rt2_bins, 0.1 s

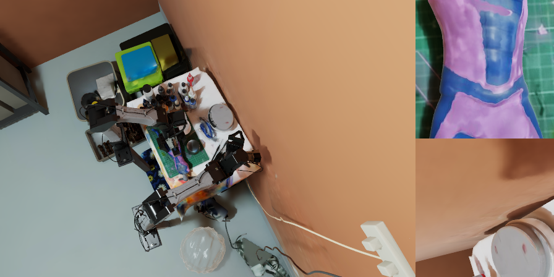R 519 -25 208, 59 62 -52, -23 -49 -84, 86. L 250 90 46, 1 -47 -88, -100 -2 -1, 87. Camera 272 -289 1450, 10 25 -96, 93 -36 0

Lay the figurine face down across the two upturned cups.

0 128 128 129 129 127 128 17 128 127 125 128 128 128 16
